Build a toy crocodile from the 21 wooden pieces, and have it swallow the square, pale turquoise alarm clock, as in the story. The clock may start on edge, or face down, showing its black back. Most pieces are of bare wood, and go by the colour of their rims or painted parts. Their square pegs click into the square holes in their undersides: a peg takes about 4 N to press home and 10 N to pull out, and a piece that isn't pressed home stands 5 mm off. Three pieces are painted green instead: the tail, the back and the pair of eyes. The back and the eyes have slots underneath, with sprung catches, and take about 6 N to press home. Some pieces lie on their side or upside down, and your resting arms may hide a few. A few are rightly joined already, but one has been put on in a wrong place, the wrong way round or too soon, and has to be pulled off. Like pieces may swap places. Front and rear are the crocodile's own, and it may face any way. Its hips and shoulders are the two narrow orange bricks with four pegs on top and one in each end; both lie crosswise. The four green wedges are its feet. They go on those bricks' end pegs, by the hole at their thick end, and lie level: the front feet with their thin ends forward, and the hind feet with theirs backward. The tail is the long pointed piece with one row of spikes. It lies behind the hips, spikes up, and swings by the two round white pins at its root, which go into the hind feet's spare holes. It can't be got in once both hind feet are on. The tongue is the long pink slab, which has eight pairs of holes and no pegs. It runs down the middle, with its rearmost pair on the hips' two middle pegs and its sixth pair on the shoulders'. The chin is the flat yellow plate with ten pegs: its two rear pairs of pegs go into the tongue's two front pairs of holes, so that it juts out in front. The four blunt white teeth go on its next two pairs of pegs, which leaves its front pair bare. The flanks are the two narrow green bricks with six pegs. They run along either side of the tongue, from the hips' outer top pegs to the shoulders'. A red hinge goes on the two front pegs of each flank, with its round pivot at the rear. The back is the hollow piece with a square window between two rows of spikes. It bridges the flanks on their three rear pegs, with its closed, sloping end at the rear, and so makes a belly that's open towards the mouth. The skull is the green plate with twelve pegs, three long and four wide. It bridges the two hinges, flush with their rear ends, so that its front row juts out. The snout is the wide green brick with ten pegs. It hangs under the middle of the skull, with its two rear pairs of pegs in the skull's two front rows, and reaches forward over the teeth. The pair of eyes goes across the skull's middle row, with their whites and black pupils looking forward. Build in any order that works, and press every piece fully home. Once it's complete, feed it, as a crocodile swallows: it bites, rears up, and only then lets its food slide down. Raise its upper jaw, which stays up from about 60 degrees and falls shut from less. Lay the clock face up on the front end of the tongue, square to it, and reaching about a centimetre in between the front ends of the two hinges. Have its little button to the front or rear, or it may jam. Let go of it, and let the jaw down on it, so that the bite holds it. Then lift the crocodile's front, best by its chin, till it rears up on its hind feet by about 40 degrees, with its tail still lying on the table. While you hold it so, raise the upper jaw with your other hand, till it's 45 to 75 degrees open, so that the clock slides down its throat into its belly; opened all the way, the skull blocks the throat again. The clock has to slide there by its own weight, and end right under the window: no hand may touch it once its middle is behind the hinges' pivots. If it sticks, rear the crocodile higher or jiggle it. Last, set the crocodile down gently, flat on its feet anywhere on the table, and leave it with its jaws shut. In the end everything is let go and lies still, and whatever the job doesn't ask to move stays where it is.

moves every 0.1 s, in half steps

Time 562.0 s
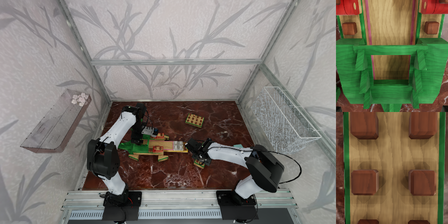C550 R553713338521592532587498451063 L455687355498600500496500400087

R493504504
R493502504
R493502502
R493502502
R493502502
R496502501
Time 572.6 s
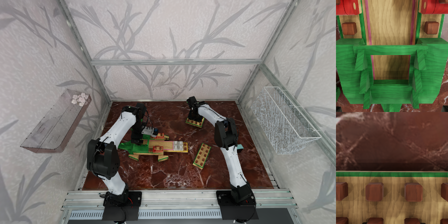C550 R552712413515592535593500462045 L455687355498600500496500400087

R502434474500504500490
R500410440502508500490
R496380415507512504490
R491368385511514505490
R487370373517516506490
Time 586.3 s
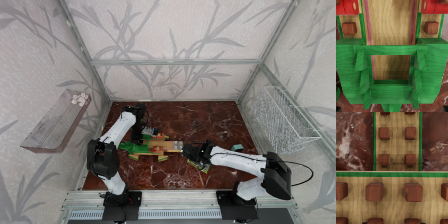C550 R546698328518592536586503450045 L455687355498600500496500400087

R500524492494500499490
R500524492494500499490
R500524492494500499490
R502520492494500499490
R499514494
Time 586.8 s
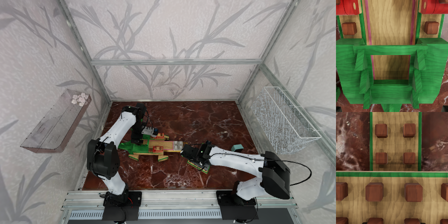C550 R547700328518592535587502450045 L455687355498600500496500400087

R497506495
R497504497
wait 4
R502500499
R502502499
R504504499
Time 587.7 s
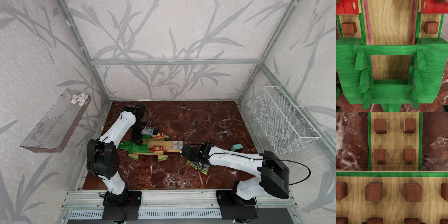C550 R546701327518592534587501450045 L455687355498600500496500400087

R504504499498500500490
hold
hold
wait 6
R498502500
R498508500501498502490
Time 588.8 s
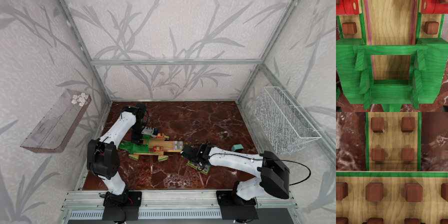C550 R547702327518593533586501450045 L455687355498600500496500400087

R500510498
R501510496498498500490
R501506496
R501502496
R502506492
R502508490494500499490
R507528481488500497490
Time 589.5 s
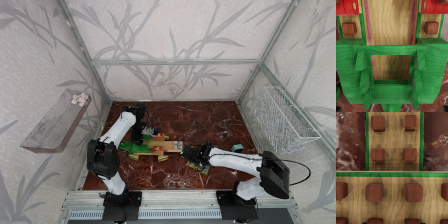C550 R547703327517593533587502450045 L455687355498600500496500400087

R511546472483500496490
R518560453471500493490
R527572432459500490490
R537586408446502487490
R542600385433504486490
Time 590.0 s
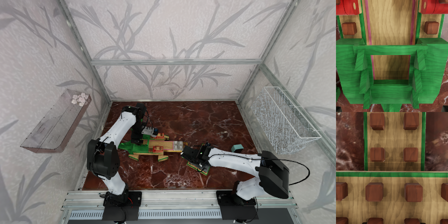C550 R547705326517593532587501450045 L455687355498600500496500400087

R539592388435504486490
R539584390437504487490
R539582390437504487490
R539584390437504487490
R526560426457502492490
R514534460477502494490
R506512485492502498490
R500496510506500499490
R502500507
R501502504
R501502504
R501502504
R501502504
R501502504
R503502505
R501502504
R501502504
R503502505
R501502504
R501502504
R501502504
R500500500500500500514
R499496496498500501506
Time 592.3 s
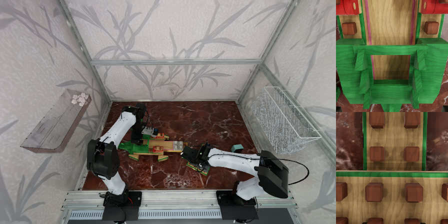C550 R546705327516593532587502451049 L455687355498600500496500400087

R499496496498500501505
R504498493
R501498494
R501498494
R502488492 L516494494500494500500
R500476490 L533490490502488500500
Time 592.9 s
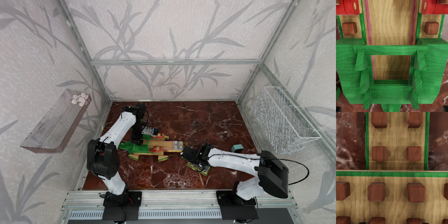C550 R546705326517593532587501451051 L456687355498600500497500400087

R512452486493494496500 L566480473501454502487
R518430486489488495500 L594468459503424503487
R540418497484470498500 L618460455508414502486
R562420507478454499500 L628458457513414499492
R590430526479444501500 L632466458513418497495
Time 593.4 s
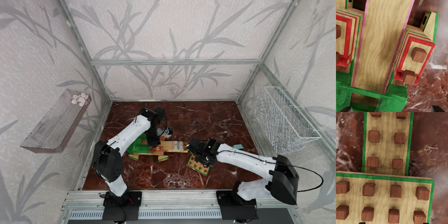C550 R553694328514595527591498459051 L479683346498600503528504404069

R597434540483438504500 L634480458512420495500
R601436551490438506500 L635494461509422496500
R597436557498436508500 L635506461507424496500
R596434560509438506500 L639508462506426493500
R597434565517440504500 L639506462507428489500
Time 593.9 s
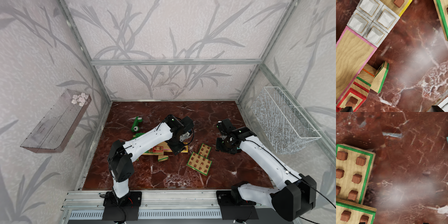C550 R579684340506597524598499479051 L509681335501600507561505421068

R596434564523448499500 L642514467508430485500
R593434568526458496500 L642526467506432485500
R569444556525474498500 L639542470506440485500
R550454547521488499500 L637554471506446485500
R521472534514492501500 L612560480507460487500
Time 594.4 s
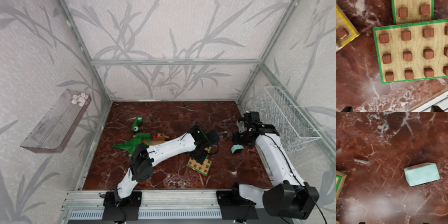C550 R598676347506594532599498488051 L536688325506599509582500443068

R502478527512492503500 L591558489507470489500
R492480523512494503500 L551546500505482495500
R492480523512494503500 L527534509506492499500
R492480523512496503500 L513520513506496499500
R492480523512496503500 L509514513506498499500
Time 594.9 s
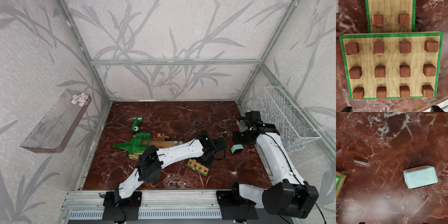C550 R598675348505594534600498491051 L543694322507599509586498449068

R493484519510498502500 L507516512506498501500
R495490513507498504500 L505516512506498501500
R498496508 L503516511505498503500
R499498504 L503516511505498503500
L502516509505498503500
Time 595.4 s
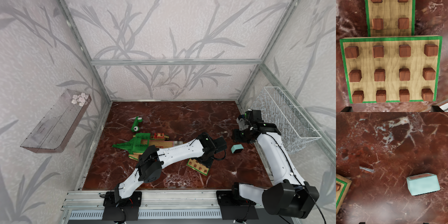C550 R597673350503593537600500492051 L544695323507599511586499449068

L502512507
L501506502
hold
hold
hold
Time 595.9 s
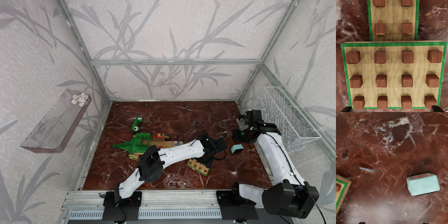C550 R597673350503593537600500492051 L544696324507599513586501450068

hold
hold
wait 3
L507508504501500496500
L517516506502498492500
L518530509502498492500
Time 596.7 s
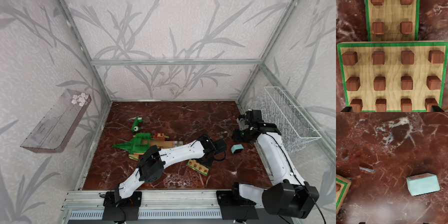C550 R597673350503593537600500492051 L545698324507599513586500450068

L518538509502498492500
L511542507
L507542506500500498500
L503530505
L501520504500500500500
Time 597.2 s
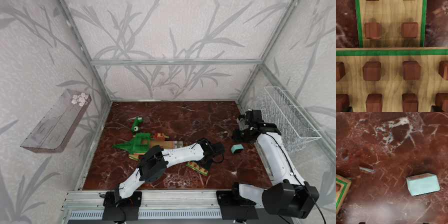C550 R597673350503593537600500492051 L545706324507599513587500450068

L499512504
L503504505
L503502505
L501502504
L501502504
L501500504
L501500504
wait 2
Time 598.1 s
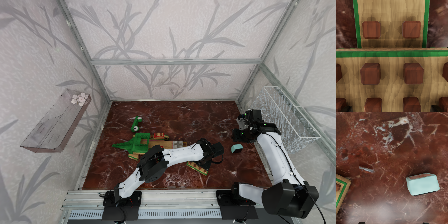C550 R597673350503593537600500492051 L545707324507599512587501450068

hold
hold
L502498500500500500460
L502498500500500500460
L502498500500500500460
L500498500500500500460
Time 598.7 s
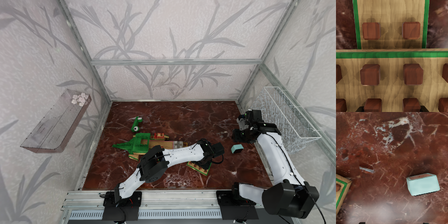C550 R597673350503593537600500492051 L545707324507599513587500450045

L500498500500500500460
L500498500500500500460
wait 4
L500490500
L500480500
L490456500500504502490
L480432497499510504490
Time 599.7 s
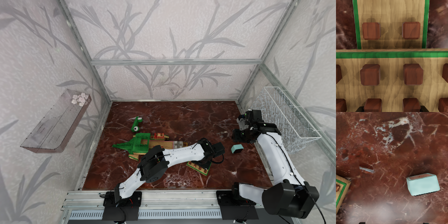C550 R597673350503593537600500492051 L544706324505599512586502449045

L463406501497522505490
L447388506497532505490
L435372513497538503490
L429354520499540498490
L435344523500542490490
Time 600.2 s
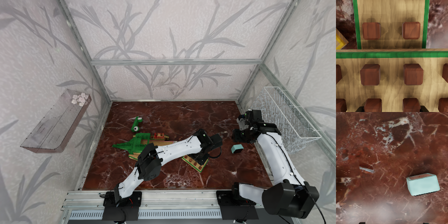C550 R597673350503593537600500492051 L536692327500600508576505435045

L439346524501544486490
L440372529501550486490
L439398531503554488490
L428428532502558490490
L424444535502560490490
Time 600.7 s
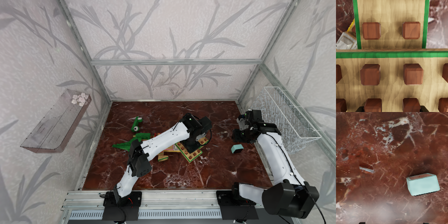C550 R597673350503593537600500492050 L524677335504600506556503417045

L418454532500562490490
L416460531500562490490
L421466530501562488490
L423468529501564488490
L429472530504562484490
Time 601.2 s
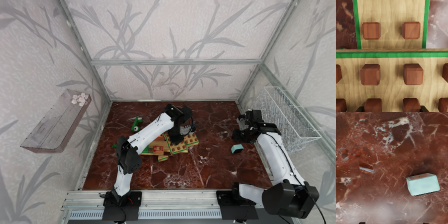C550 R597673350503593537600500492050 L506676345503600501528500404045

L432476533507562481490
L433484531507558479490
L437490532510556476490
L445496530510546476490
L455500526510538478490
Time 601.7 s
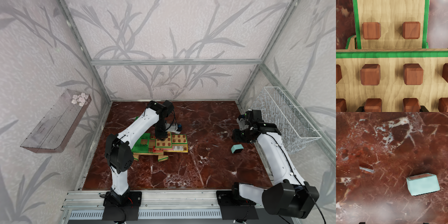C550 R597673350503593537600500492050 L488680353506600498502498400045

L476502515509526480490
L490504506507514481490
L502498492504508483490
L508492485502504484490
L508490485501502486490
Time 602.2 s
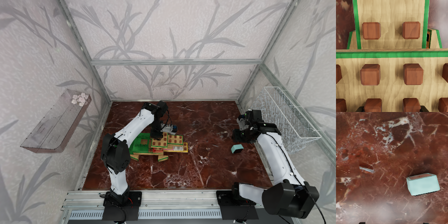C550 R597673350503593537600500492050 L484683356508600500495500400045

L510490486499500485490
L509490488499500487490
L510488486499500487490
L508488485497500487490
L508490485497500487490
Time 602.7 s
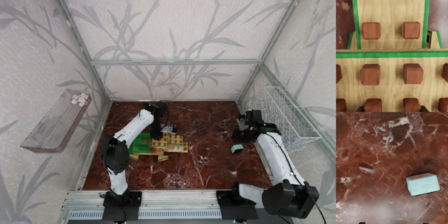C550 R597673350503593537600500492050 L484683356509600500495501400045

L509488488498502489490
L506488491500502492490
L505488495501502494490
L503488497
L502490500
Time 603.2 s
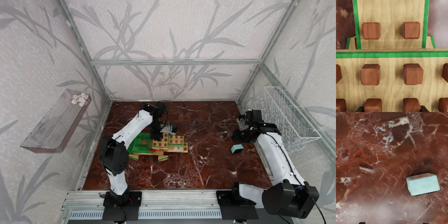C550 R597673350503593537600500492050 L485682354514599499495500400045

L500496500
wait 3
L499502504
L499502504
L499504506500498500490
L497506505
L497506503
L495506503
L497504503
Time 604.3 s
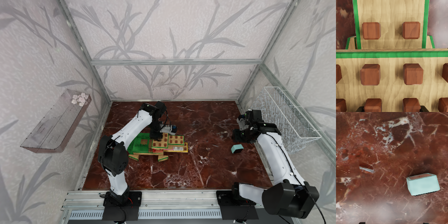C550 R597673350503593537600500492050 L485682354514599499495500400045

L497504503
L498504501
L498504501
hold
hold
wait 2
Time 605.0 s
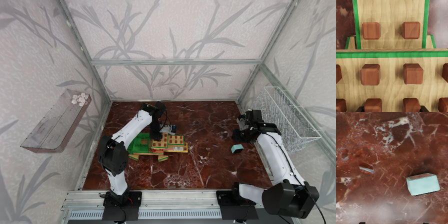C550 R597673350503593537600500492050 L485683354514599499496500400045

hold
hold
L501500502
L503500503500500498490
L503500503
L505500503
L503500503
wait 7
L501504502
L501506502
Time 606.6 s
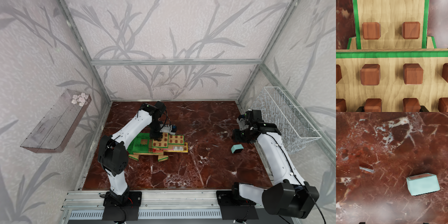C550 R597673350503593537600500492050 L485683354515599500496500400045

L501510502
L501516502502500500490
L500524500
L499528498
L499526498
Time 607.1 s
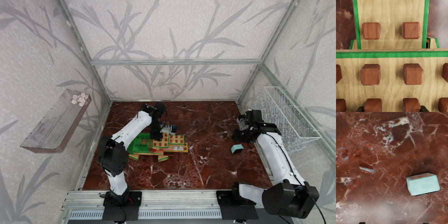C550 R597673350503593537600500492050 L486684355516599501496502400045

L497530495
L497530497
L499530498495500503490
L499530498493500504490
L499530498493500504490
L497530497493500504490
L497530497493500504490
L499528498493500504490
L497528497493500504490
L497528497493500504490
L499528498493500504490
L499528498493500504490
L497528497493500504490
L497528497493500504490
L499522498495500505490
L499518498495500505490
L499506498495500503490
L499494498
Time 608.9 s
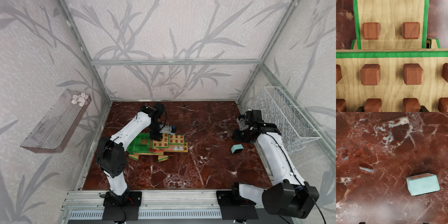C550 R597673350503593537600500492050 L486684355517598503496503400045

L499482498498500501490
L499472498
L499470498
L500466500502500499490
L500468498
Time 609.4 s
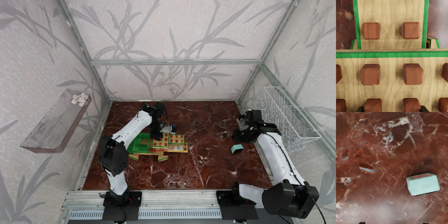C550 R597673350503593537600500492050 L486684355516599501496502400045

L499470498
L500476498502500499490
L499482498500500500490
L499484498
L499486498498500501490
L499486498
L499486496
L499486496
L499486496
L499486496
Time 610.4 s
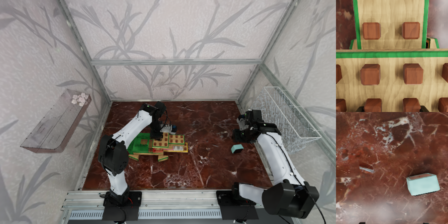C550 R597673350503593537600500492050 L486684355516599500496501400045

L499486496
L499486496
L499486498
L500488498
L501490502
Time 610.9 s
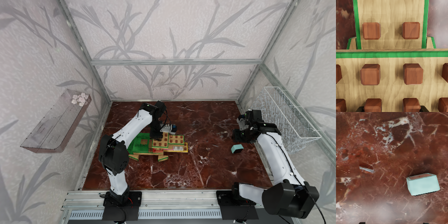C550 R597673350503593537600500492050 L485683355515599498496499400045

L501494502
L501494502
L501494502
L501494502
L501496502
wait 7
L500498500502500499490
L499500498
L499502496
L497502495
L498506493
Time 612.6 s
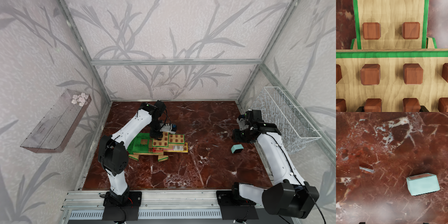C550 R597673350503593537600500492050 L486682355516599500496501400045

L496508493
L496510493
L496508493
L497506495
hold
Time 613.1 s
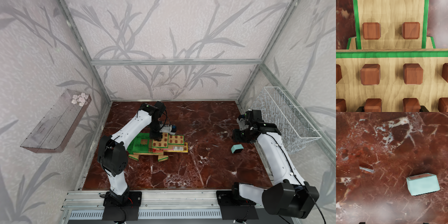C550 R597673350503593537600500492050 L485683354516599499496500400045

hold
hold
hold
L500500500
L500500502
L501502502
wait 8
L501504504
L501506504499500498490
L501510504
L501516504
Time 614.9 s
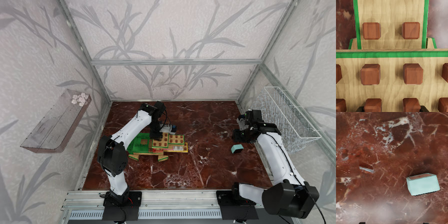C550 R597673350503593537600500492050 L485683355517599500496501400045

L501524502
L500532500
L499532498
L497530497
L497530497
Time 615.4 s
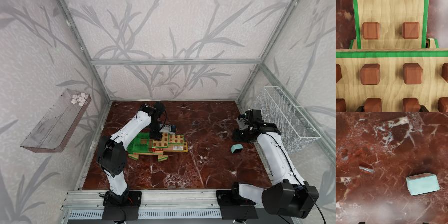C550 R597673350503593537600500492050 L486684355517598501496502400045

L497530497
L499530498493500502490
L499530498493500502490
L496530499493500502490
L496530499493500502490
L499530498493500502490
L499528498493500504490
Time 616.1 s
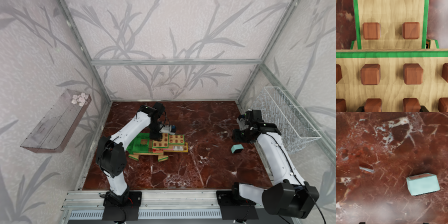C550 R597673350503593537600500492050 L485684355518598502496503400045

L499528498493500504490
L499530498493502504490
L499528498493502504490
L499528498493500504490
L499528498493500504490
L499524498495500505490
L499518498495500505490
L499506498495500503490
L499494498
L499484498498500501490
L499472498
L499470498
L500468500502500499490
L499476498
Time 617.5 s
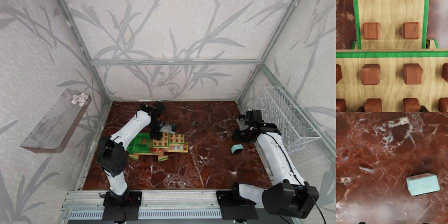C550 R597673350503593537600500492050 L486682355518598501496502400045

L499482498
L499486498500500502490
L497492495497502503490
L497494495
L499496498495502503490
L499492498
L499488498
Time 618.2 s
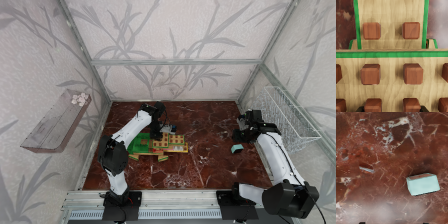C550 R597673350503593537600500492050 L486684355517599499496500400045

L500484498
L500484500
L500484500
L500486500
L499492498
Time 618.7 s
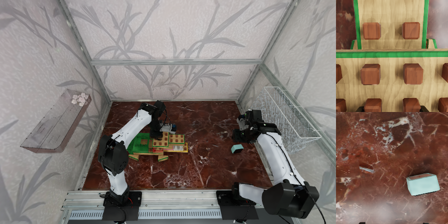C550 R597673350503593537600500492050 L486682355517599499496500400045

L499496498
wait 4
L500502500
L500502502502498500490
L500504500
L499506498
L497506495
L497506495
L497506495
